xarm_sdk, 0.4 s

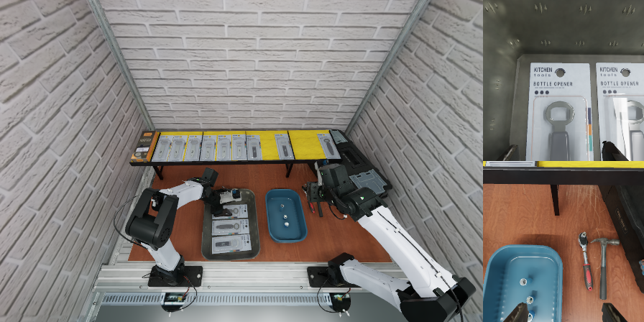R 268 -227 237, 66 3 -75, 6 -100 1, 60. L 272 112 48, 1 -58 -81, -100 -5 2, 59. Camera -124 61 886, 63 -1 -78, 0 -100 1
right.set_servo_cartesian([268.3, -226.9, 236.9, 179.4, -41.1, 3.7])
right.set_gripper_position(583)
left.set_servo_cartesian([272.0, 111.6, 48.0, 178.5, -35.5, -86.3])
left.set_gripper_position(578)

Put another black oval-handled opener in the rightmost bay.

right.set_servo_cartesian([268.3, -226.7, 237.0, 179.5, -41.1, 3.8])
right.set_gripper_position(577)
left.set_servo_cartesian([271.6, 113.8, 29.8, 178.5, -35.2, -86.1])
left.set_gripper_position(577)
